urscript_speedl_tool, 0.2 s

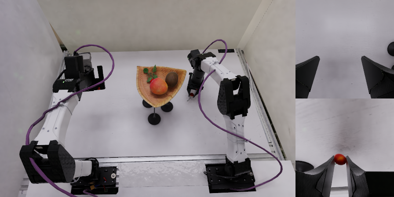R 226 854 516, 0 100 1, 96 1 -28, 23. L -270 678 469, -2 70 71, 100 -4 6, 87. Camera 888, -2 87 50, 100 2 0

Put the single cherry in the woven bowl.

speedl(in_tool([-0.061, 0.059, -0.179, -0.06, -0.01, -0.06]), a=5) # right
rq_move(255) # right
speedl(in_tool([0.000, 0.000, 0.000, 0.00, 0.00, 0.00]), a=5) # left
rq_move(1) # left
